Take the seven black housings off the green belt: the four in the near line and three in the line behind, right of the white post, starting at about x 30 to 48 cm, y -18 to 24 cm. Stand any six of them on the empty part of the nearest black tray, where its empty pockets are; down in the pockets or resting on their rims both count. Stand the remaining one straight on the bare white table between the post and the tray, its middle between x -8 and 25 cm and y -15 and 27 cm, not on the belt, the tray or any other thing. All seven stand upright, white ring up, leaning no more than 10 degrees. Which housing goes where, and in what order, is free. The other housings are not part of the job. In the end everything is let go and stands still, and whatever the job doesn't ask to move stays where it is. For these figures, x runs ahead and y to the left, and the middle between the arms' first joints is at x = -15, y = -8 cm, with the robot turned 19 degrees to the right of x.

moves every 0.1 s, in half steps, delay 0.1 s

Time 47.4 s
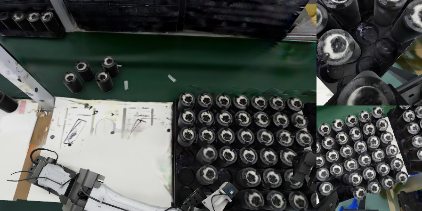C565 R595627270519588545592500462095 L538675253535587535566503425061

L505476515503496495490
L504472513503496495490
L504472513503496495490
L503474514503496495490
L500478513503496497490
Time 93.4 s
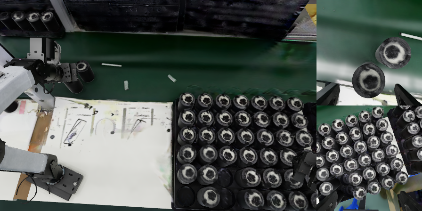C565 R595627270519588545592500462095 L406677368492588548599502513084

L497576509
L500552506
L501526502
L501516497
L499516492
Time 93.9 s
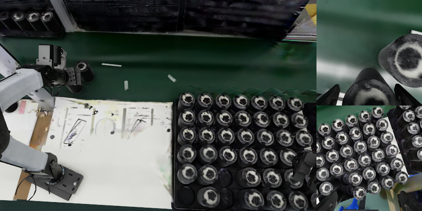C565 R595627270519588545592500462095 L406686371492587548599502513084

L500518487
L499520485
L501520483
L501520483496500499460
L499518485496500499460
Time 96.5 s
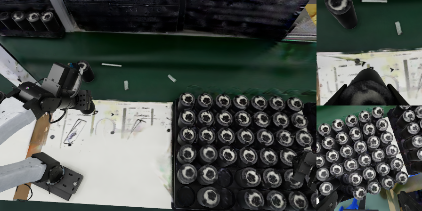C565 R595627270519588545592500462095 L431669337504589545599501488061

L544486437503504501490
L542486437503504501490
L541486438505504503490
L539486441505506503490
L540484443504506501490
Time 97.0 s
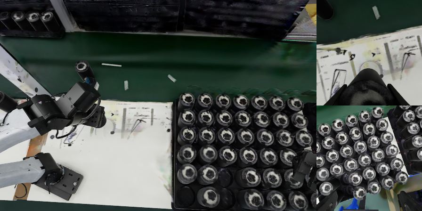C565 R595627270519588545592500462095 L444669323509590543597502475061

L541482446504504501490
L546480447504504501490
L551476449506506498490
L554470453507506496490
L554468453507506496490
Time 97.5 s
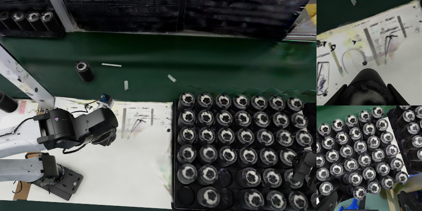C565 R595627270519588545592500462095 L455670310512591539593504463061

L556470452507506496490
L556470452507508496490
L556472452507508496490
L558472451507508496490
L560472451507508496490
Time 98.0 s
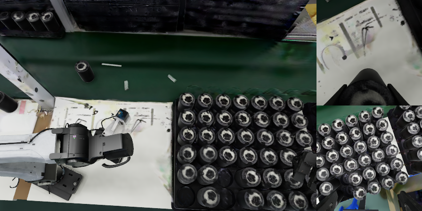C565 R595627270519588545592500462095 L469670296517591537587503451061

L560472451507508496490
L560470451507510496490
L558470451507510496490
L559472449505510496490
L559472449505510496490
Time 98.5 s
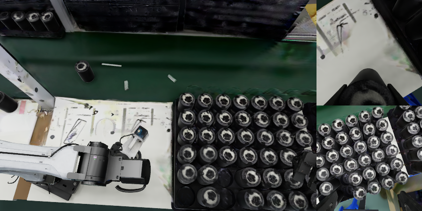C565 R595627270519588545592500462095 L481670285521591534581503442061

L559474449505510496490
L558474447505510496490
L558474447505510496490
L558474445505510496490
L558474445505508496490
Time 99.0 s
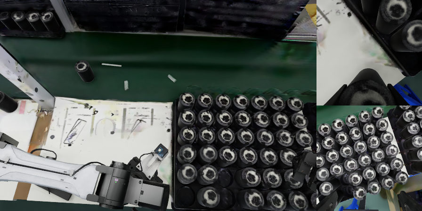C565 R595627270519588545592500462095 L495669271525592531574502433061

L556476446506508498490
L558476445506508498490
L556480448506506498490
L556482452504506499490
L537482471
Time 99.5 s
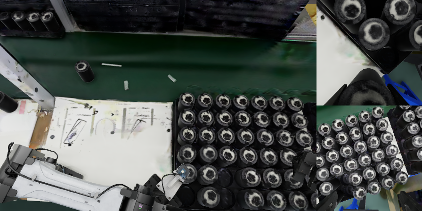C565 R595627270519588545592500462095 L507669260528591529569501428061

L534486480
L532488487506500500490
L535490486
L528490489
L518490498
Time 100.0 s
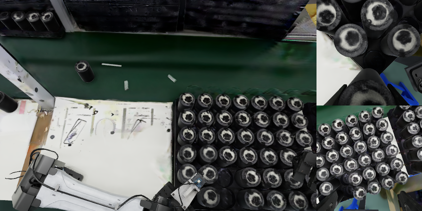C565 R595627270519588545592500462095 L516671255529591528568501427061

L514488504
L515488508
L515490506
L516490510
L516490511
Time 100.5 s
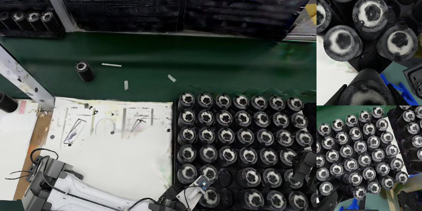C565 R595627270519588545592500462095 L519673254528592529568502427061

L519488513
L518484511
L515482508
L510478505
L508478504
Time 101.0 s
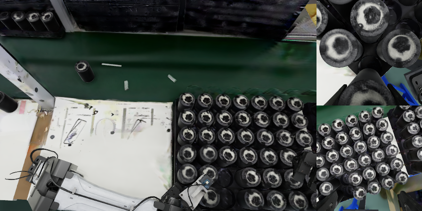C565 R595627270519588545592500462095 L521675255527592529568503427061

L508478504
L508478504
L504482505
L498490507
L496496508
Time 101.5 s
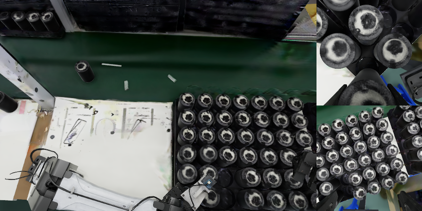C565 R595627270519588545592500462095 L522673255529591529568501427061

L496498506
hold
hold
hold
hold
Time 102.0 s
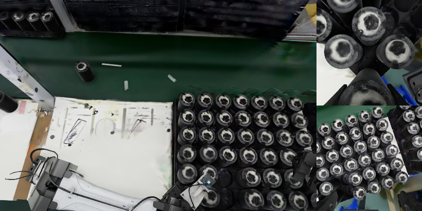C565 R595627270519588545592500462095 L522672256529591531568503427061

hold
L509512501497502499490
L518524504
L524532509
L523538511
L516534505
L510524499
L505520496
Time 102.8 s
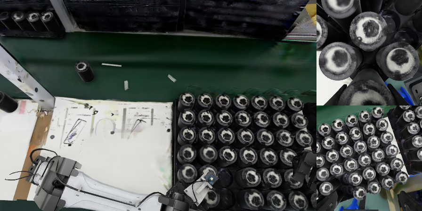C565 R595627270519588545592500462095 L525675258530590531568503427061

L503520495
L503522497
L503522497
L503530497498500501490
L502536499501500497490
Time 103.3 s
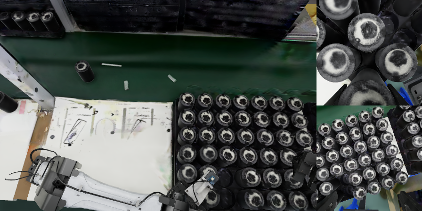C565 R595627270519588545592500462095 L526675258531590531568502426061

L499542498503500497490
L498540494506500492490
L500528494505500490490
L498522494505500490490
L499504496504500492514
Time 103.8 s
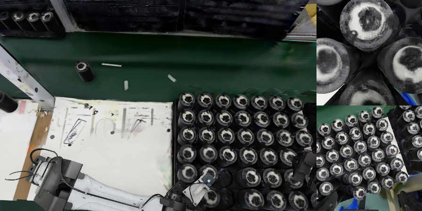C565 R595627270519588545592500462095 L525684258532589534567504426061

L499498496502500493512
L499498496498498494511
L497498497
L496496495
L496496495
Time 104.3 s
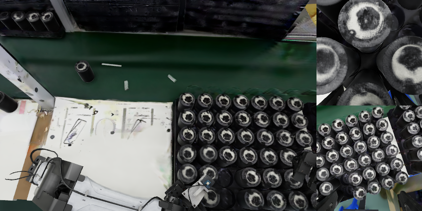C565 R595627270519588545592500462095 L526684258533587535567504426072

L493470492
L490444489
L485418486
L483400480
L470398493499498498512
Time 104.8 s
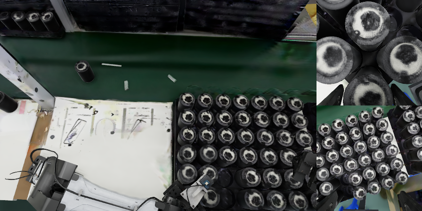C565 R595627270519588545592500462095 L524676257535587534567502426072

L454406509501496502512
L439436537502492506507
L433456554502492506500
L430482568500490506500
L429500578500490506500
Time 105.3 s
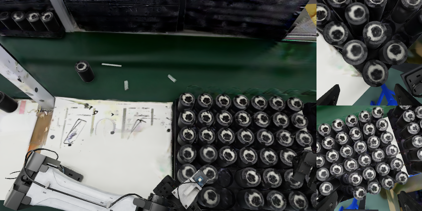C565 R595627270519588545592500462095 L515663261535587535569501428084

L437506578499490504500
L447506568499494503500
L452502564497496499500
L453502562497496499500
L451502563497496499500
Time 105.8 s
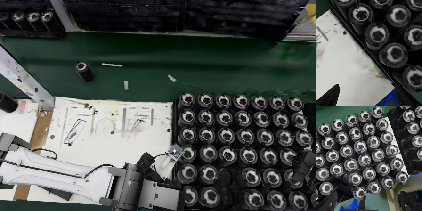C565 R595627270519588545592500462095 L502663276530587539575503434084

L454502559496496499500
L452504560496496499500
L452506560496496501500
L452506560496496501500
L452506560496496501500
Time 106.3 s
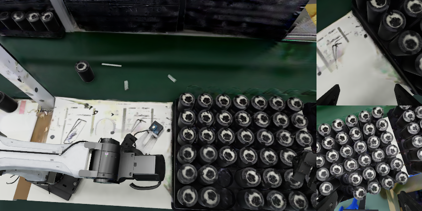C565 R595627270519588545592500462095 L491663291528587541580503440084

L452508560496496501500
L452508558496496501500
L452508558496498501500
L454508557494498500500
L454508559494498500500
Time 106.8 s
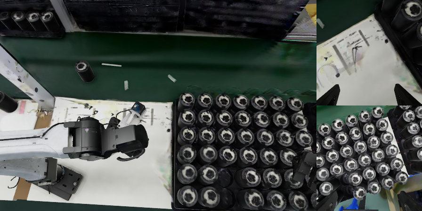C565 R595627270519588545592500462095 L479663305524587544585503447084

L456508559496498499500
L456508559496500499500
L458508556496500499500
L458506558496500499500
L460508557496500499500
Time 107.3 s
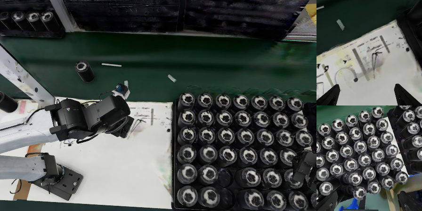C565 R595627270519588545592500462095 L466664320520587545589503455084

L461508559496500499500
L461508559496502499500
L461506561497502497500
L461506561497502497500
L463506561497504497500
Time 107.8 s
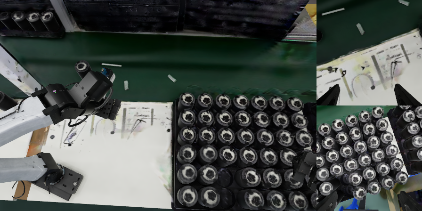C565 R595627270519588545592500462095 L454664334515588546593503463084

L466506562499504496500
L467506566499504496500
L468508570499504496500
L469506571498504494500
L471500577500504494500
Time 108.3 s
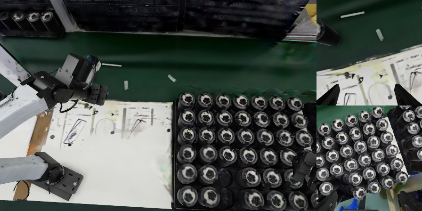C565 R595627270519588545592500462095 L441666346510589545595504470084

L474492580502504493500
L475490584504506492500
L473492583504506492500
L469494584504506492500
L469500584504506492500
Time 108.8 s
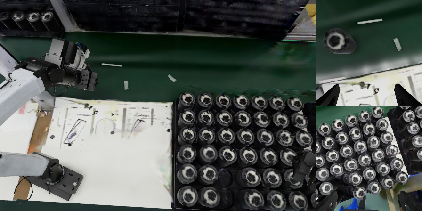C565 R595627270519588545592500462095 L429667361507589545597504476084

L471502583504506492500
L487502561504508492500
L491504556504508492500
L492506553504508492500
L489508556506506492500
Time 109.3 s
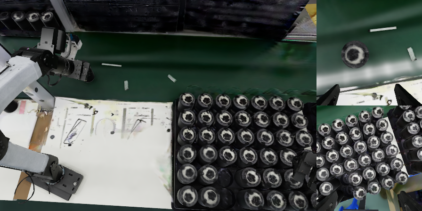C565 R595627270519588545592500462095 L422669370507589544597504477084

L493508549504506492500
L499506542504508492500
L503504541506508492500
L502506539506508492500
L503508535504506492500
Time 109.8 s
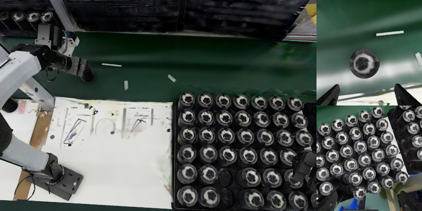C565 R595627270519588545592500462095 L417672375507589544597503478084

L505506534504506494500
L505504534504506494500
L503504535506506494500
L502504533506506492500
L506502530504506492500
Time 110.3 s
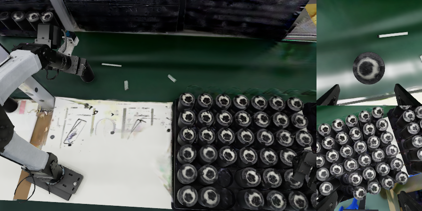C565 R595627270519588545592500462095 L416674377507589544597504478084

L510500524504506492500
L512498523504506492500
L513498521504506492500
L513498521504506492500
L510498518503506495500
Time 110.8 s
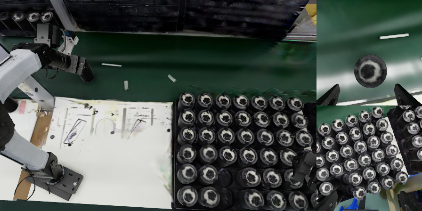C565 R595627270519588545592500462095 L416674379508589545597503477084

L506498511503504495500
L504498505
hold
hold
hold
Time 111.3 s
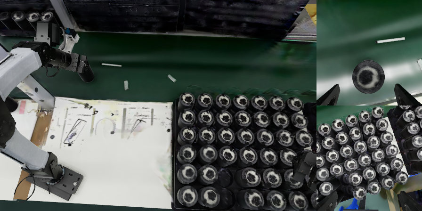C565 R595627270519588545592500462095 L417674381512588546597500475084

hold
L499524504499498503500
L499544509
L501570515
L501590515
L501578508
